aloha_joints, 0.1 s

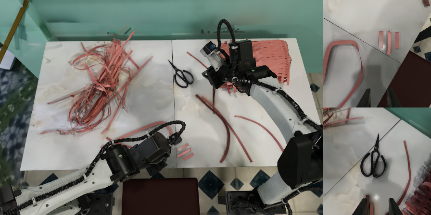R joints 13 104 83 -31 -18 -21, 453 -148 160, 50 43 -75, 65 -76 0, 27. L joints -61 77 51 -35 -1 -2, 162 25 119, 26 -42 -87, -86 -51 0, 21. Camera 29 28 888, 36 -1 -93, -1 -100 0
[-1.064, 1.344, 0.897, -0.604, -0.015, -0.027, 0.22, 0.230, 1.821, 1.441, -0.534, -0.312, -0.366, 0.28]

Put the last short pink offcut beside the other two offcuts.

[-1.050, 1.315, 0.894, -0.645, -0.003, 0.001, 0.21, 0.230, 1.821, 1.441, -0.534, -0.312, -0.366, 0.29]
